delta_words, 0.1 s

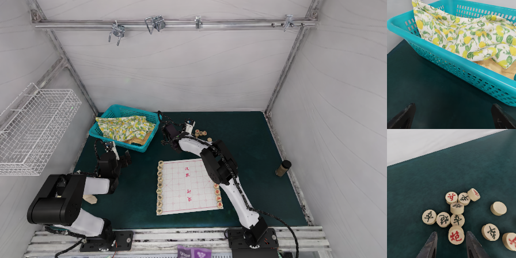R -14 810 632, 38 56 74, 89 1 -46, 35. L -391 793 496, -23 42 88, 97 -1 26, 93. Camera 872, 0 77 64, 100 0 0

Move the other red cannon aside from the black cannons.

R right 5 down 3 away 5 tipaway 2 cw 2 tipright 1 close 1 L right 0 tipaway 0
